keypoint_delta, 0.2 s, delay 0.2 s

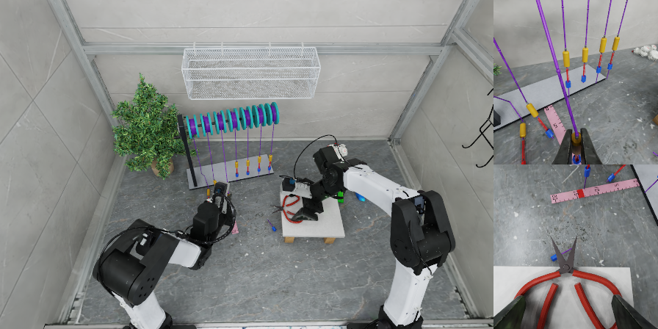R 151 793 477, -62 79 0, 1 1 100, 83. L -59 783 506, 31 27 91, 95 0 -32, 11. Camera 895, 0 77 64, 100 0 0

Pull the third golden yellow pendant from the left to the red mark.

R500500500500500496500500505 L501504491498496502507496499
